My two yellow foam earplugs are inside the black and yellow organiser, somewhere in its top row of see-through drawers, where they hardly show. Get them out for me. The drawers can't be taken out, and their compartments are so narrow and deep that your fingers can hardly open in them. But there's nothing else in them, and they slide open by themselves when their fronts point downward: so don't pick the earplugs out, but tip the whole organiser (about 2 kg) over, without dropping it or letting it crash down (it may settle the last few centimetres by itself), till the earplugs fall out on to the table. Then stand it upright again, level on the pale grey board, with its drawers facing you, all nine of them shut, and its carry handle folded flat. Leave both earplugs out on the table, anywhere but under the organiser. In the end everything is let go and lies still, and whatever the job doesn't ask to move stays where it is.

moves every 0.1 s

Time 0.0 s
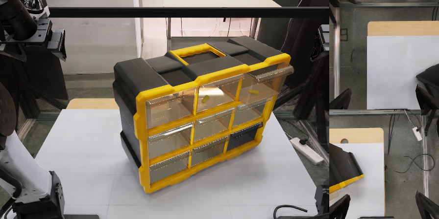C538 R601566382500587549600501498092 L426566385501588548600499499092

R491488490507503500500
R482475479513506500500
R472462466521507502500
R469456458526507504500
R464473451522501507500
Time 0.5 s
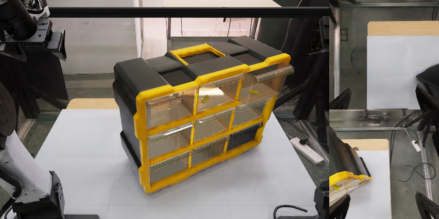C538 R592556373500577564600501498092 L426566385501588548600499499092

R462491448516494509500
R464511450509487508500
R467522456505482507500
R470533463501478503500
R472538467499476501500
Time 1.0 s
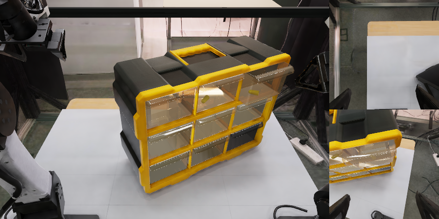C538 R572563349471568568594507533092 L426566385501588548600499499092

R471545472499475498500
R470548475499475496500
R469551478501477494500
R467552480503479493500
R462551484507483493500
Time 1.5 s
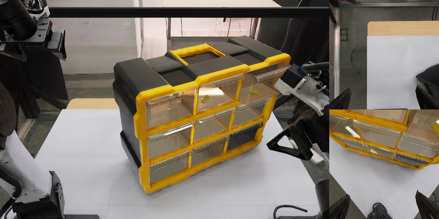C538 R555588336451574547569500572092 L426566385501588548600499499092

R459550488511488494500
R455548495515495495500
R453548502519501496500
R458542509520508500500
R465537514520512504500
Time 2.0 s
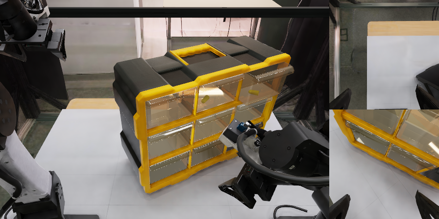C538 R533609333449567554561484578092 L426566385501588548600499499092

R473529517518517510500
R480525519516519514500
R486520520513521518500
R490517521511521519500
R493514521508521520500
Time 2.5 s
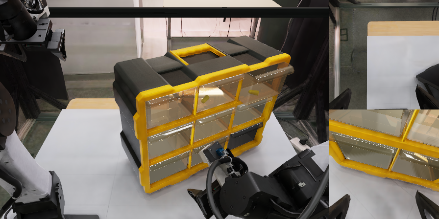C538 R522621338450548572577486562092 L426566385501588548600499499092

R495513521507521521500
R500507516505515514500
R506501512504510506500
R506495508503506504500
R503495505502505504500
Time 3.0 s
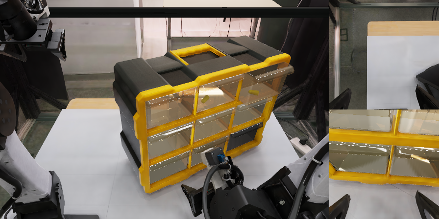C538 R520625342454537581586496550092 L426566385501588548600499499092

R503496504502504503500
R502497504501503502500
R502497503501503502500
R501497503501503502500
R501497503501503502500
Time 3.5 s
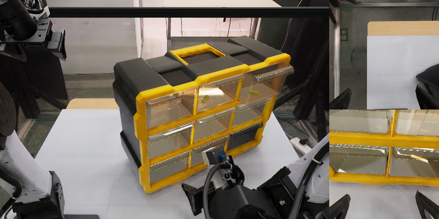C538 R520625342455536582587497549092 L426566385501588548600499499092

R501497503501502501500
R501497503
R501497503
R501497503
R501497503
R501498503
R501498502
R501498501
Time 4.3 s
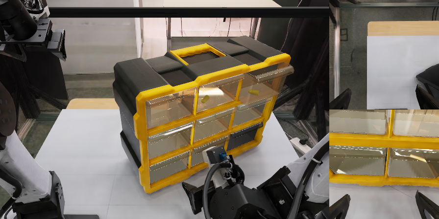C538 R520625342456535582588497548092 L426566385501588548600499499092

hold
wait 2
R495499510
R489499520
R487502523
R487508520501496493500
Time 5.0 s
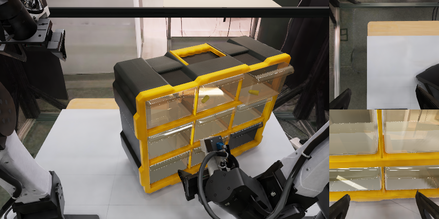C538 R518623350458532585590502543092 L426566385501588548600499499092

R487506516501496494500
R488502513500497496500
R486498512500500498500
R482494512500502501500
R476493516500505502500
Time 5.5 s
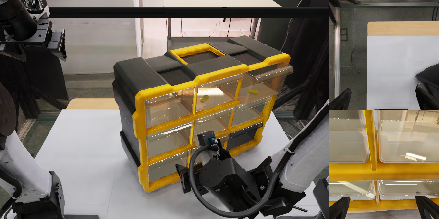C538 R517624356463533587591496541092 L426566385501588548600499499092

R473493522500508503500
R471493529499511504500
R500500500500500500500
R500500500500500500500
R507502497
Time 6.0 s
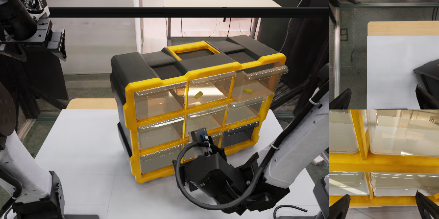C538 R516626360470534589593492535092 L426566385501588548600499499092

hold
R498499498
R498499498
R493495496498497503500
R488492494497496506500
R483491494497496506500
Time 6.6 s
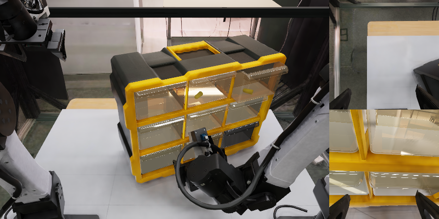C538 R516626359469534589593492535092 L426566385501588548600499499092

R478493494497496506500
R476492496498497506500
R477492498498497506500
R483495499499498504500
R486494500499499504500
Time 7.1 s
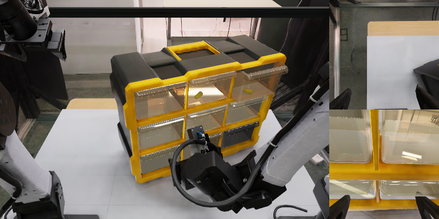C538 R513624360468534588593495536092 L426566385501588548600499499092

R487493502500500505500
R486491504500501505500
R484491505500502505500
R483491508500503505500
R481491511500504505500
R480491514499504506500
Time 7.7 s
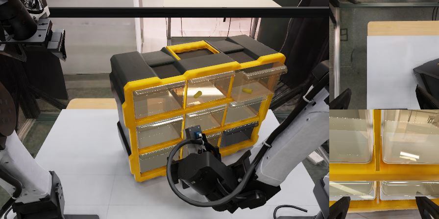C538 R512624361471533590594494532092 L426566385501588548600499499092

R478491518499506506500
R478491521499507505500
R478492525499509506500
R480492527500510506500
R481493530500511506500
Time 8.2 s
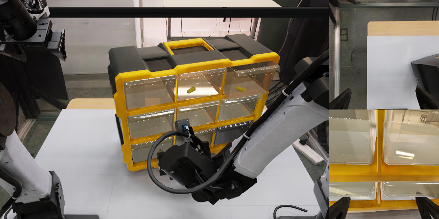C538 R507624367480533592597494523092 L426566385501588548600499499092

R483493532500512505500
R485494534500513505500
R486494535501513506500
R489494535501513506500
R492494533501512505500
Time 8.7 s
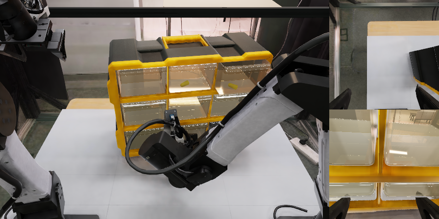C538 R502623376491534594599494511092 L426566385501588548600499499092

R495495528501511505500
R497495526502510505500
R498496524502509504500
R499496524502509504500
R500496523502509503500
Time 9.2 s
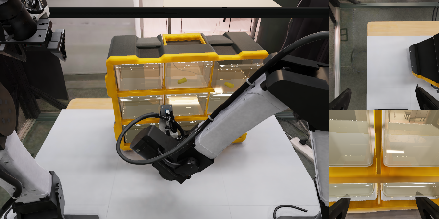C538 R501623380497534594600495505092 L426566385501588548600499499092

R501496524502509503500
R501496525502509503500
R502496524502509503500
R503497522502508503500
R504497519502507503500
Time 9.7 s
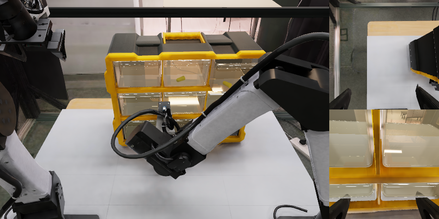C538 R500623383500533594600496501092 L426566385501588548600499499092

R504497517502506502500
R504497517502506502500
R504497517502506502500
R504497517502506502500
R504497517502506502500
R504497517502506502500
R504497520502506502500
R504497522502507502500
R504498525502508502500
R504498527502508502500
R505498525501507502500
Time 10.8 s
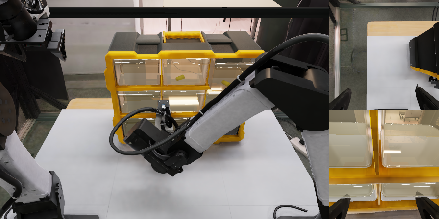C538 R499623386503533594600497498092 L426566385501588548600499499092

R505498525501507502500
R505499525501507501500
R505499524501507501500
R506499521501506501500
R506499519501505501500
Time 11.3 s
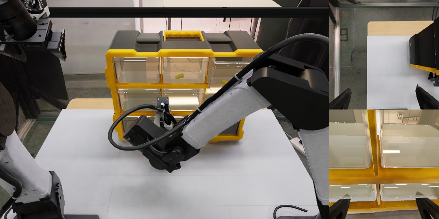C538 R499623388504533594600497496092 L426566385501588548600499499092

R506499518501505501500
R506499518501505501500
R506499518501505501500
R506499518501505501500
R506499518501505501500
R505501501501504501500
R504502485500502501500
R506498470499500501500
R505493457499497503500
R514480452497494504500
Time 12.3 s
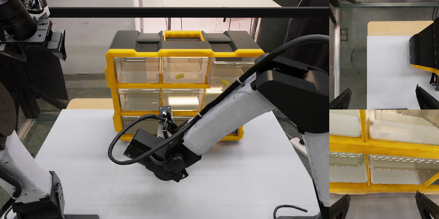C538 R504625378507536593599487498092 L426566385501588548600499499092

R524468456495494506500
R536459462490494507500 L501502501500499498500
R541460463486493508500 L503503501499498496500
R547463465482494511500 L508509503498494490500
R550466467479495513500 L512514505497491484500
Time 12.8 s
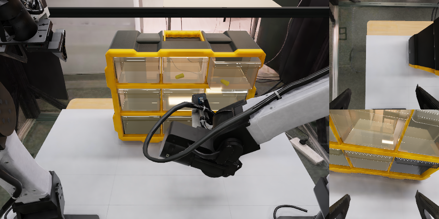C538 R524607363500549587599488507092 L426567385503588547600496501092

R552469471476497517500 L518520507494486475500
R553471473474499520500 L523522509493482469500
R555476476471504525500 L528525510489476462500
R557480479469509528500 L532526509486472457500
R552485482468517530500 L534524508483469453500
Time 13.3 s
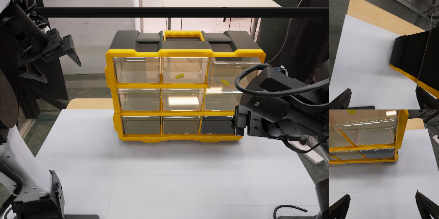C538 R554594355491571569599515496092 L434577387527589538588462528092

R545486484468523532500 L535521507480468452500
R531487489472528532500 L533515505479469454500
R523490492474530531500 L531512504478471456500
R514491498477531531500 L528508503478473459500
R509491504480532532500 L525505503477475461500
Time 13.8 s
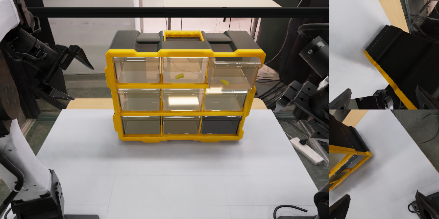C538 R575592354494588548572537441092 L444586388557577529544441568092

R500491516480531535500 L523503503476477463500
R495492525480530539500 L521502503476478464500
R486490537482524546500 L519501502476480466500
R480488544485520552500 L516499501477481468500
R472483551490512557500 L513497502480484473500
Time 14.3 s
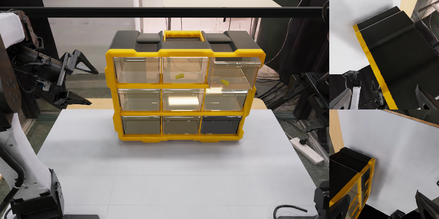C538 R580594367470591529516535408092 L451589388576560526505456590092

R468479554494507560500 L510496502483487477500
R468475554498503561500 L507496503487491482500
R470470553501501561500 L505497503491493486500
R476469538505500545500 L503497502494495490500
R483469522508499528500 L502497501496497492500
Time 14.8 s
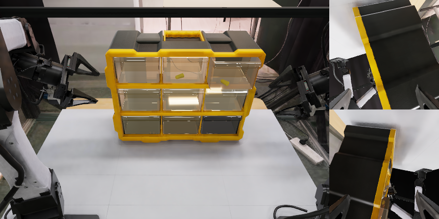C538 R573595384423559524487523403092 L453588388581552525491468594092

R489470512510499515500 L501497501498498494500
R493476509509499509500 L501498501498498495500
R495480508508499507500 L501498501498498495500
R497482508507499506500 L501499501498498496500
R497483508507499505500 L501499501498499496500
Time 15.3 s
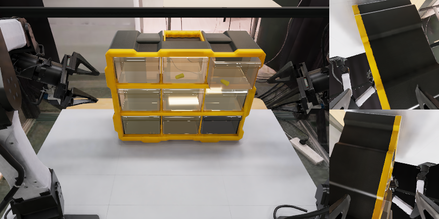C538 R572592384420553526486524404092 L453588388582551526490469595092

R497484508507499504500 L501499501499499496500
R497485507507499504500 L501499501499499496500
R497485507507499504500 L501499501499499496500
R497485507506499504500 L501499501499499496500
R497485507506499504500 L501499501499499496500
R497485507507499504500 L501499501499499496500
R497485507507499504500 L501499501499499496500
R497485507506499504500
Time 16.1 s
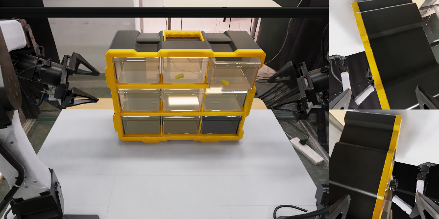C538 R572592384419553526486524404092 L453588388583549526488470595092

R497485507506499504500
R497485507507499504500
R497485507507499504500
R497485507506499504500
R497485507506499504500
R497485507507499504500
R497485507507499504500
R497485507506499504500
R497485507506499504500
R497485507507499504500
R490477517510498506500 L510500500500498501500
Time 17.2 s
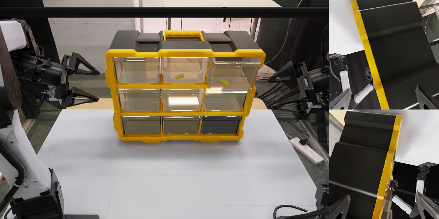C538 R572592385420553526486526404092 L453588389583548527487470594092

R483468527513496508500 L521500500500496501500
R476469524511497509500 L529497497497497500500
R470477515506498509500 L531494495495497499500
R472483510500499508500 L523497502494497500500
R475486507497499508500 L517500506493497501500
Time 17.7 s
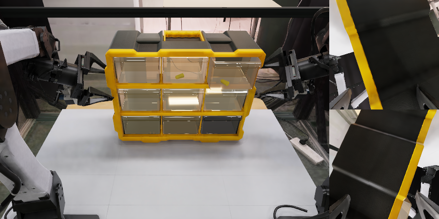C538 R565586394418548531487537408092 L463588391584547529485468594092

R480487504497498508500 L513498505495499500500
R483487502499497508500 L512496503498501499500
R480482497501493510500 L519490496501506496500
R475477492503490513500 L526485491503511493500
R472473488505488515500 L532480485505514490500
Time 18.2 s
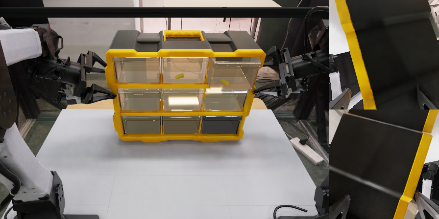C538 R561585394416546529487534407092 L463588392583547530482472594092

R468469483506485517500 L538475480506518487500
R469470478509485517500 L537475474509518487500
R470471473512486517500 L536475469511518487500
R472471463518486517500 L536476459518518487500
R473471453522486516500 L535476450523518487500
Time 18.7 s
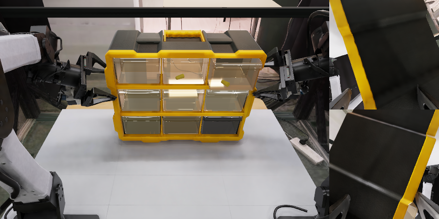C538 R561585392417544535486544411092 L464588390582545535482462591092

R475474447525485515500 L533477443526518488500
R476477447527485514500 L531480442527519489500
R478482448528486512500 L530484442528519490500
R480486449528486510500 L528487444529520491500
R482492451528487508500 L526491444529520492500
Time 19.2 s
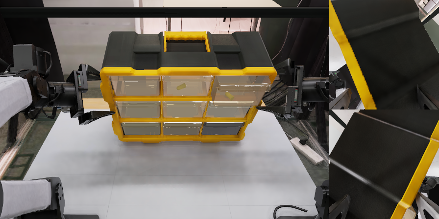C538 R561585379419530550483570431092 L464589378580534550482435574092

R483496454528488506500 L525495446529519493500
R483495463520487505500 L525493455522520494500
R485498467517487504500 L523495458518519495500
R486498469518487503500 L522495461519519496500
R487502469518488503500 L521498460519518496500
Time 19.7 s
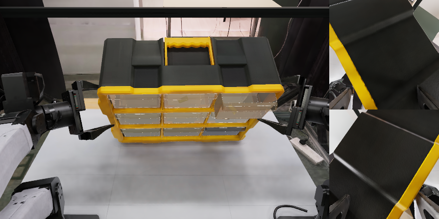C538 R561587371421516559481585451092 L464592370579522558482418554092

R487500473514488502500 L521496465515518497500
R488499476512489501500 L520496468513518497500
R488499478512489500500 L518496470513517498500
R489500478512489500500 L518497470513516498500
R490501479512490500500 L517497471512515499500
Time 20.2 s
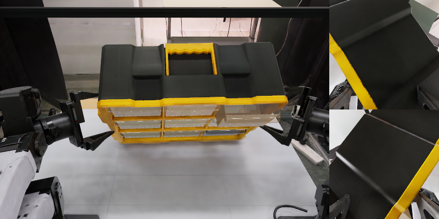C538 R562589367422509562480590462092 L464593365579514560483411543092

R490501479512490499500 L516498473512514499500
R491501480512491499500 L514498474512513500500
R490500482510491498500 L514498477510513500500
R490499484507490498500 L514496480507513500500
R490497486506490498500 L513495483505512500500
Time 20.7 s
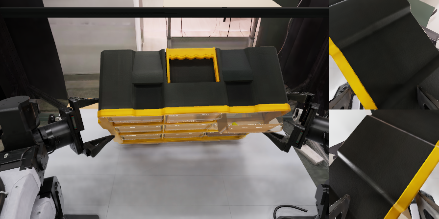C538 R562591365423504564480593469092 L464594363579510560484408537092

R489497487506490498500 L513495483505512500500
R489497487505490498500 L513495483505512500500
R490497487505490498500 L513495483505512500500
R489497487505489498500 L513494484505512500500
R489497487505489498500 L513494484505512500500
R489496487505489498500 L513495484505512500500
R489497487505489498500 L513495484505512500500
R489496487505489498500 L513495484505512500500
R489497487505489498500 L513495484505512500500
R489496487505489498500 L513495484505512500500
R489497487505489498500 L513495484505512500500
R489497487505489498500 L513495484505512500500
R489497487505489498500 L513495484505512500500
R489497487505489498500 L513495484505512500500
R494494501504492499500 L508493492504505499500
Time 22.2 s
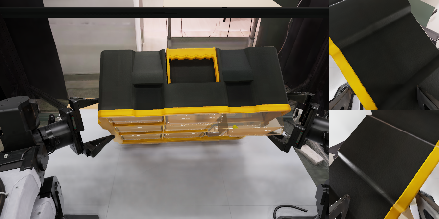C538 R562591365423504564480593470092 L464594362579510560484408536092

R498492516503495499500 L502490499504499499500
R498492517502496499500 L500490502503497499500
R498495513497499502500 L497497507496493497500
R500495511494501504500 L494503510491490495500
R500497514488501502500 L494507514485490497500
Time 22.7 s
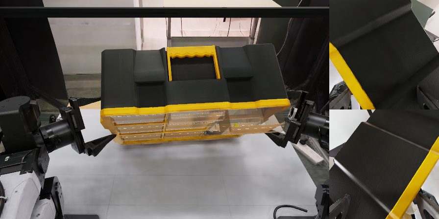C538 R562593370422506562478591464092 L465593362579508560480410539092

R499500516484500501500 L494512517481490498500
R498499518485499498500 L494512520480492500500
R498496520489499495500 L493505521483493503500
R499495522491499494500 L492502523484493504500
R500495524492499493500 L491502524486494505500
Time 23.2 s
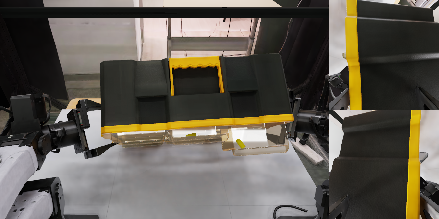C538 R561601375420527554475567430092 L465603367579526555473435571092

R501495523491498494500 L491501524487495506500
R500494522491498494500 L492500522487496506500
R499491520492496494500 L493497520488498508500
R498489518492494493500 L495493519488500508500
R495483515497492495500 L499489516494504507500
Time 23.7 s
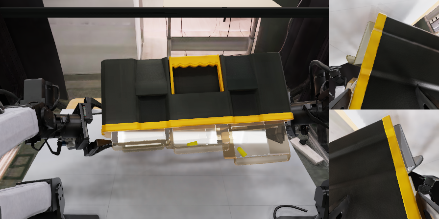C538 R561606378421545541479543412092 L465608370580543542473462588092

R491479513502489497500 L502485515500507506500
R485476503509487503500 L508481505508509503500
R478474494514485508500 L515478495514512499500
R476474482520484512500 L519479483520514497500
R474473471525482515500 L522478473525516494500
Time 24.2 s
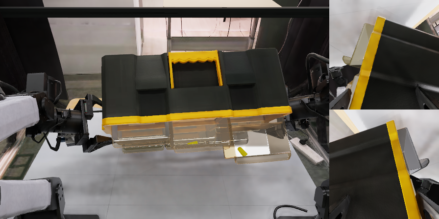C538 R562606380423549541484547413092 L465608371579546541476460589093

R474474462528481517500 L523479466530517494500
R473474458530479519500 L523479463532518493500
R472473455531478519500 L523479462533520492500
R472472453530476519500 L524477461534521492500
R472462459529474518500 L524467469534523492500
